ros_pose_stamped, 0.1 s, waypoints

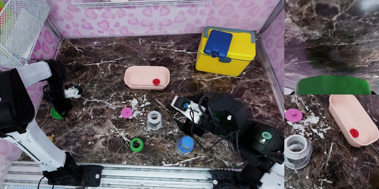R 210 -96 171, 57 56 -60, 81 -51 29, 80. L 260 434 33, -32 32 -89, -63 -77 -6, 68. Camera -4 -8 699, 46 9 -88, 4 -100 -8
right_pose: {position: {x: 0.2100, y: -0.0965, z: 0.1715}, orientation: {x: -0.750, y: -0.488, z: -0.439, w: 0.090}}
right_gripper: {position: 0.0805}
left_pose: {position: {x: 0.2602, y: 0.4344, z: 0.0330}, orientation: {x: -0.918, y: 0.321, z: 0.209, w: 0.103}}
left_gripper: {position: 0.0676}

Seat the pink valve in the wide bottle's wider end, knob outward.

right_pose: {position: {x: 0.2096, y: -0.0965, z: 0.1712}, orientation: {x: -0.749, y: -0.487, z: -0.440, w: 0.091}}
left_pose: {position: {x: 0.2400, y: 0.4340, z: 0.0310}, orientation: {x: -0.909, y: 0.328, z: 0.243, w: 0.084}}
left_gripper: {position: 0.0271}
